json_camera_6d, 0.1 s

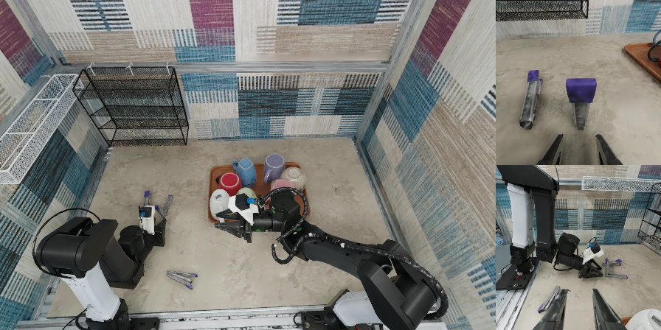R -77 152 724, -99 1 10, 6 -77 64, 27. L -318 200 950, 11 -46 88, 99 7 -8, 35. Camera 883, -2 -64 -77
{"right": {"position": [-0.077, 0.152, 0.724], "rotation": [-0.086, -0.639, -0.765, 0.055, -0.769, 0.636], "gripper": 0.027}, "left": {"position": [-0.318, 0.200, 0.950], "rotation": [0.029, -0.886, -0.462, 0.994, 0.075, -0.081], "gripper": 0.035}}

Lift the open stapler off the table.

{"right": {"position": [-0.077, 0.152, 0.725], "rotation": [-0.088, -0.639, -0.764, 0.056, -0.769, 0.636], "gripper": 0.028}, "left": {"position": [-0.318, 0.199, 0.952], "rotation": [0.027, -0.887, -0.460, 0.994, 0.073, -0.084], "gripper": 0.036}}
